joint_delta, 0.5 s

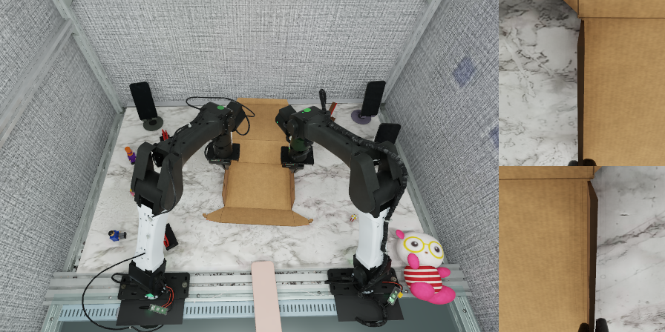R joints 27 115 96 -71 -1 32, 340 -129 88, 0 0 -100, -8 -100 0, 3. L joints -29 123 108 -75 1 -25, 361 101 89, -1 -1 -100, -8 -100 1, 2. Camera -144 30 856, 55 -1 -84, -2 -100 0

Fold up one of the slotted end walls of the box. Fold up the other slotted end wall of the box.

R501504499508504503497 L499500490517498499514
